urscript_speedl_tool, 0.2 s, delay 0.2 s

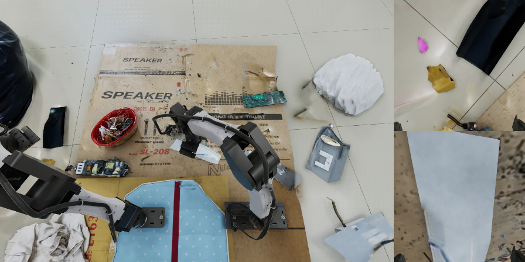R -20 795 278, 0 100 -1, 35 1 94, 87. L -614 658 227, -29 91 29, 70 0 71, 92. Camera 834, -1 92 40, 100 1 0

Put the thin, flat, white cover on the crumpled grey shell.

speedl(in_tool([0.012, 0.008, 0.034, -0.03, 0.05, -0.02]), a=5) # right
rq_move(10) # right
speedl(in_tool([0.000, 0.000, 0.000, 0.00, 0.00, 0.00]), a=5) # left
rq_move(1) # left
